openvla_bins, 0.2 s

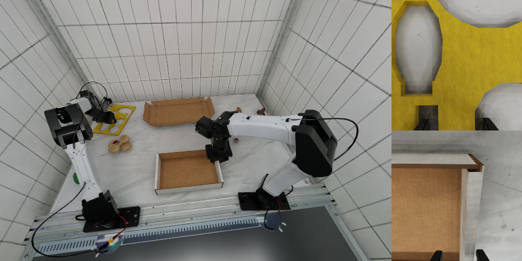R 94 138 681, 0 66 75, 99 -9 7, 29. L -521 -59 931, 7 25 97, 99 11 -10, 44. Camera 675, 0 -66 -75

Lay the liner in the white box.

136 120 120 137 96 112 81 128 128 128 128 128 129 122
